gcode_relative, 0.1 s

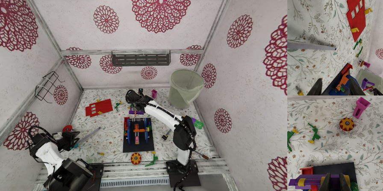R 373 -49 208, 61 -5 -79, -8 -100 0, 14. L 187 374 143, 66 -27 -70, 66 -22 72, 40. Camera -116 -46 884, 65 -3 -76, -4 -100 0

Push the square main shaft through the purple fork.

T1 G91 G1 X0.0 Y0.0 Z0.0 A0.0 B0.0 C0.0 S0.0
T2 G91 G1 X-6.4 Y5.4 Z-5.6 A-1.9 B0.1 C3.6 S40.1
